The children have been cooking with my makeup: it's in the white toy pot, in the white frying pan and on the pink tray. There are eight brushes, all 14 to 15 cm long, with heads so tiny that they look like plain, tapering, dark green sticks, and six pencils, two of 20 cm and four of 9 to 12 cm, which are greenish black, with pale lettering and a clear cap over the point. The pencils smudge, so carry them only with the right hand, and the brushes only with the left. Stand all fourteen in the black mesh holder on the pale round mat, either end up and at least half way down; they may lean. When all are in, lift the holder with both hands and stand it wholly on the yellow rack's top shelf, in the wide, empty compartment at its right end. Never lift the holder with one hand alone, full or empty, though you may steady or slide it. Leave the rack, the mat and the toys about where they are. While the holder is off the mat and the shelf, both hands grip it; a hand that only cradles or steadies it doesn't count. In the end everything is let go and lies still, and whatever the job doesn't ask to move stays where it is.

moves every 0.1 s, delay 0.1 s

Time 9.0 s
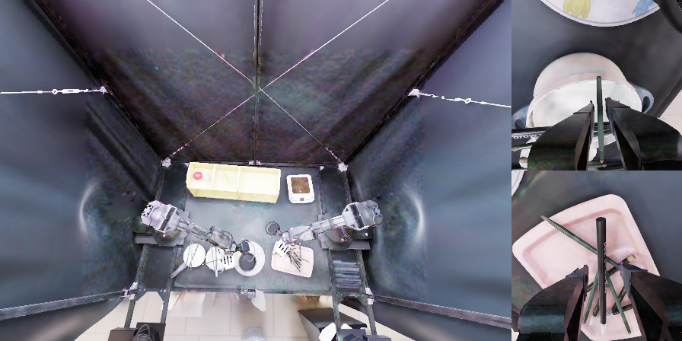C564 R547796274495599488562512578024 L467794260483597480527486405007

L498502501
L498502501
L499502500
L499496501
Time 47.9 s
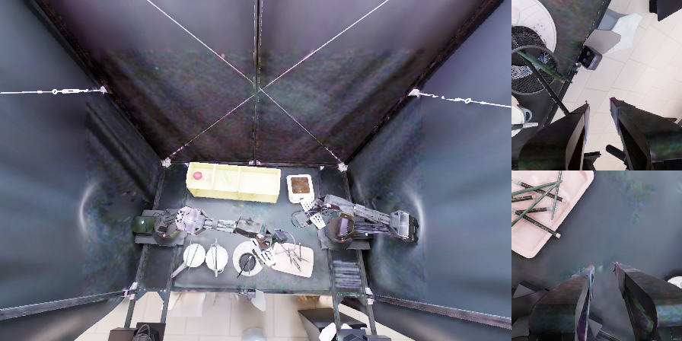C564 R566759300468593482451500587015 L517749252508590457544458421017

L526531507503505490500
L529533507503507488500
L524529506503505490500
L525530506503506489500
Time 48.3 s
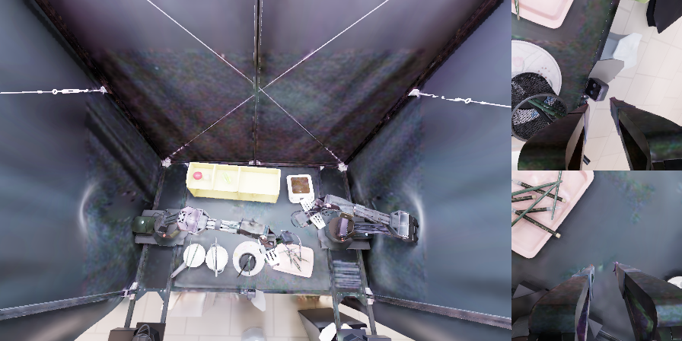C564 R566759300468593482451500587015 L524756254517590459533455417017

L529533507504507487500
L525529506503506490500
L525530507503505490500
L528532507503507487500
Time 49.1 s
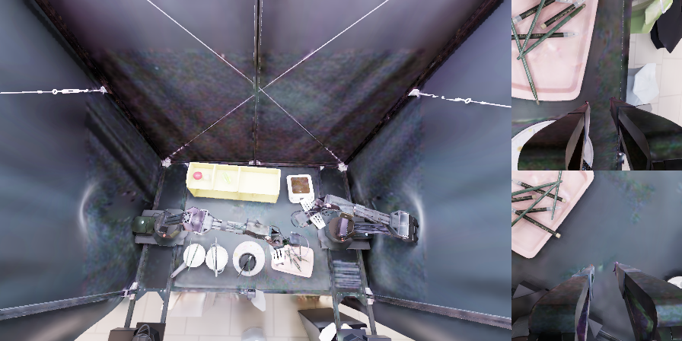C564 R566759300468593482451500587015 L541771258537584460505456410017

L524529506502505489500
L527531506503507487500
L523528505502505490500
L524528506502505489500
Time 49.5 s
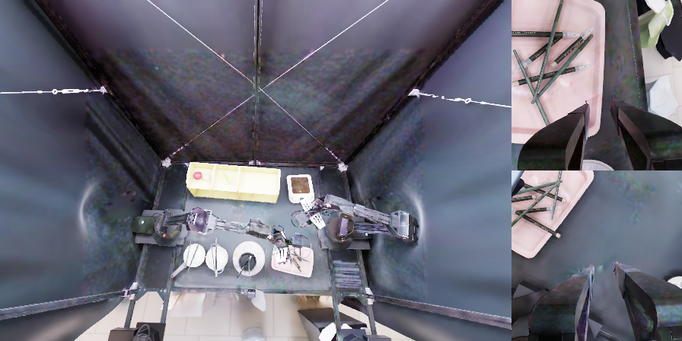C564 R566759300468593482451500587015 L550781260546579460489460409017

L527529507503507487500
L524526507502505489500
L522522506502504490500
L522517504501504490500
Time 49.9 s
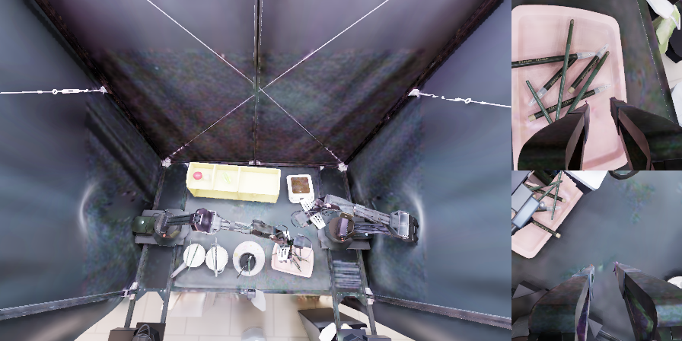C564 R566759300468593482451500587015 L557789262553574458477465409017

L521515503501504490500
L518513504501503492500
L515510503501502493500
L513508503500502494500
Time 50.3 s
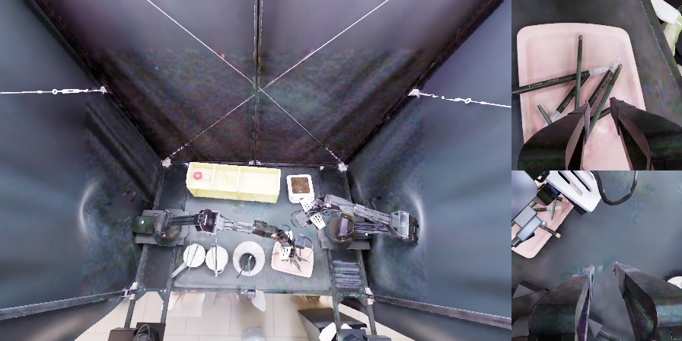C564 R566759300468593482451500587015 L562794262557570457470468410017

L512507503500502495500
L511506503500502495500
L511506503500501495500
L510506502501501496500
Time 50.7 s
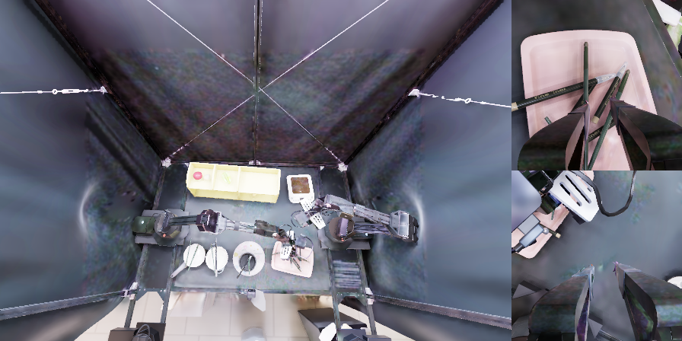C564 R566758300468593482451500587015 L565796263559567455465471411017

L509505502500501496500
L507503501
L506501502
L505500502
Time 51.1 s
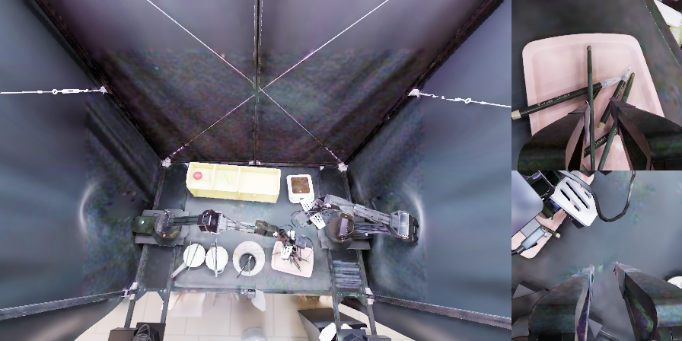C564 R566758300468593482451500587015 L566797263560566455464472411017

L504501501
L504500501
L504500501
L503500501
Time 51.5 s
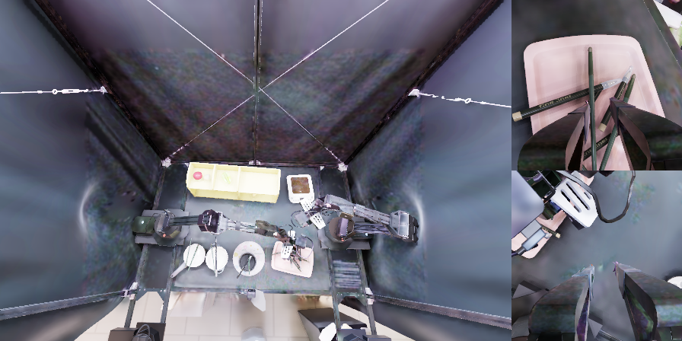C564 R566758300468593482451500587015 L566798263561565454464472411017

L502500501
hold
hold
hold
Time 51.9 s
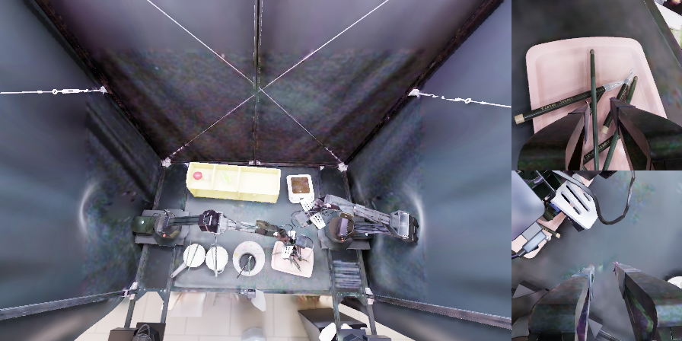C564 R566758300468593482451500587015 L567798263561565455464472411017

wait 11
L499501502
L499503504
L497505504
L495508504
L495507502
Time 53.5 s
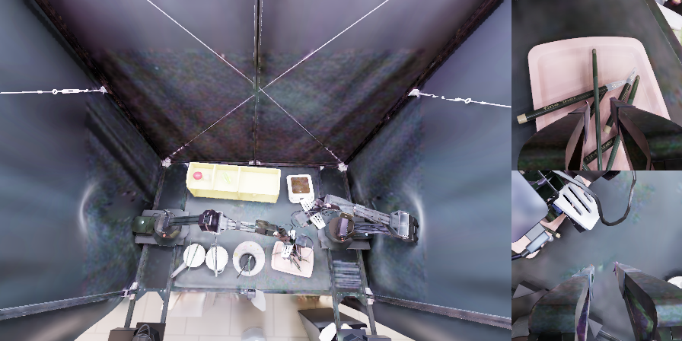C564 R566758300468593482451500587015 L567799264562564454463472411017

L495503501
L495502501
L495499500
L496497500
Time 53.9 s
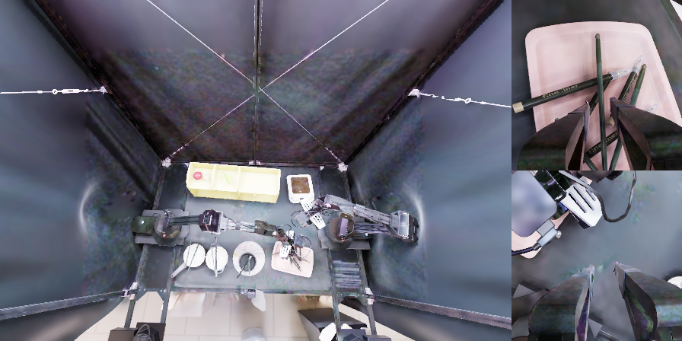C564 R566758300468593482451500587015 L565804264561565455464472411017

L495496500
L496495500
L496496500
L495496500
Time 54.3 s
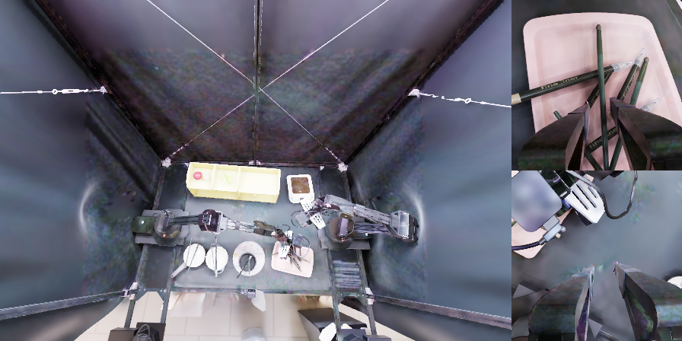C564 R566758300468593482451500587015 L564805264561565455464472411017

L496496500
L496495500
L495496500
L495497500
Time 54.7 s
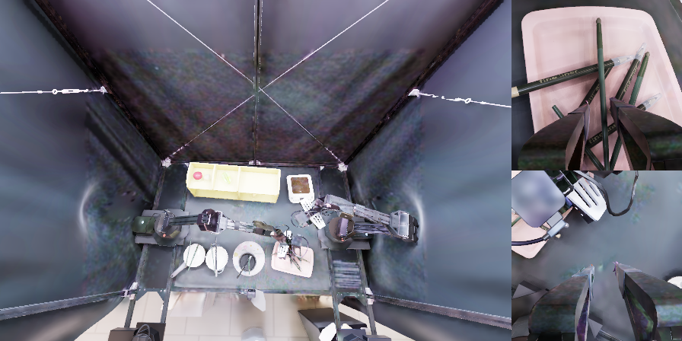C564 R566758300468593482451500587015 L563806265561565455464472411017

L497496500
L497496499
L497497499
L497497499
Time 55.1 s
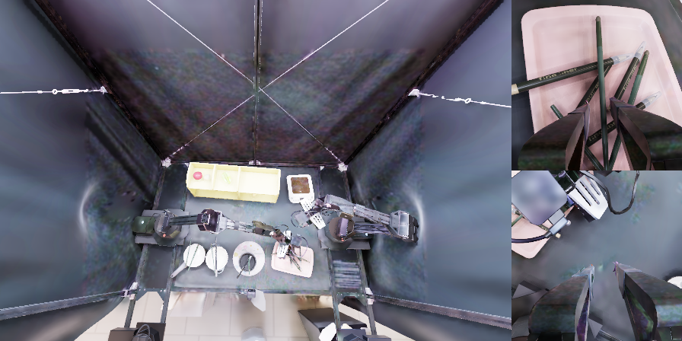C564 R566758300468593482451500587015 L563806265562564455464472411017

L497497499
L498496499
L500496499
L500496499
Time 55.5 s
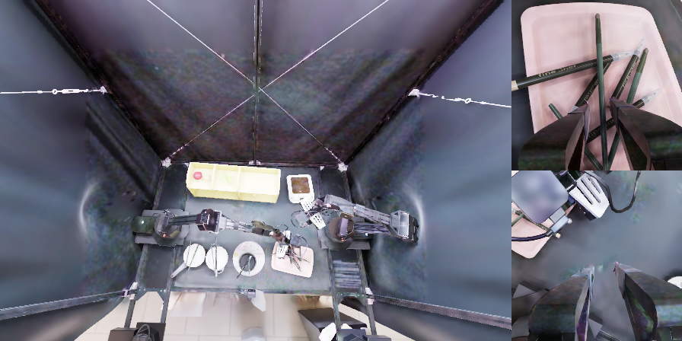C564 R566758300468593482451500587015 L562806265561565455464472411017

L500498499
L500498499
hold
hold
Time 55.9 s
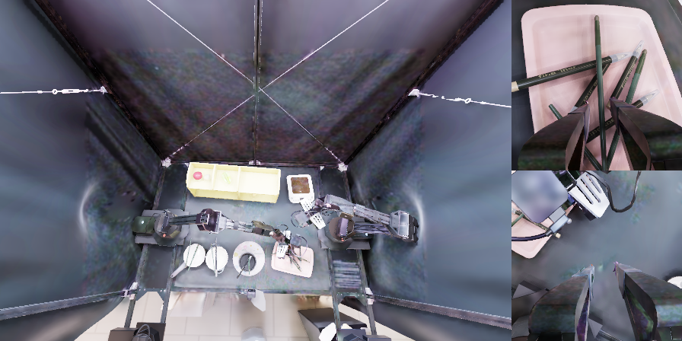C564 R566758300468593482451500587015 L562805265561565455464472411017

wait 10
L500500500500500500483
L500500500500500500483
L500500500500500500494
hold
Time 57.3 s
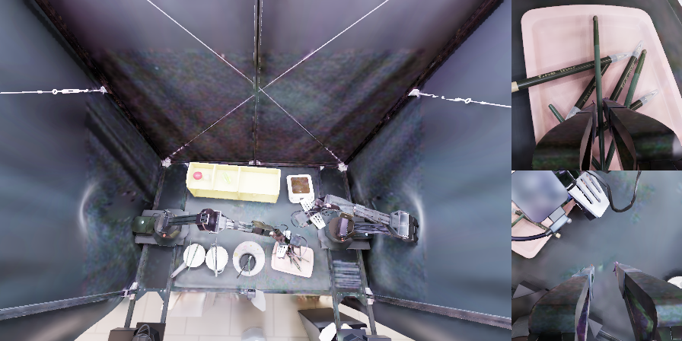C564 R566758300468593482451500587015 L562805265561565455464472411005

L499494501
L498488502
L493474501500498503496
L489465500499495505496
L480461497498491509496
